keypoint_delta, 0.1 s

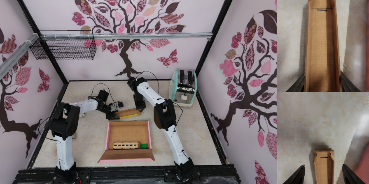R 13 806 560, 5 100 3, 20 2 -98, 65. L -148 863 525, 59 80 11, 22 -3 -98, 53. Camera 879, 0 76 65, 100 0 0

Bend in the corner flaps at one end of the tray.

R498506499500502498500498488 L502500500502496506508493498
